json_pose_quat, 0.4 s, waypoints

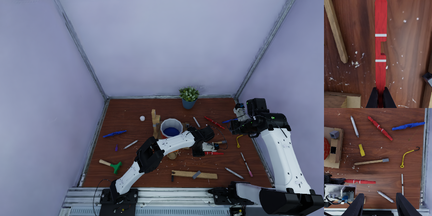R 265 -314 268, 40 0 -92, 1 -100 1, 50. L 222 -155 63, 0 -28 -96, -100 4 -1, 10. Camera -104 50 895, 64 3 -77, 1 -100 -3
{"right": {"position": [0.265, -0.314, 0.268], "rotation": [0.002, 0.979, 0.004, 0.203], "gripper": 0.050}, "left": {"position": [0.222, -0.155, 0.063], "rotation": [0.097, 0.685, -0.715, 0.101], "gripper": 0.010}}

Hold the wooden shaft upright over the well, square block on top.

{"right": {"position": [0.266, -0.313, 0.268], "rotation": [0.001, 0.978, 0.006, 0.207]}, "left": {"position": [0.239, -0.135, 0.037], "rotation": [0.112, 0.577, -0.805, 0.075], "gripper": 0.000}}
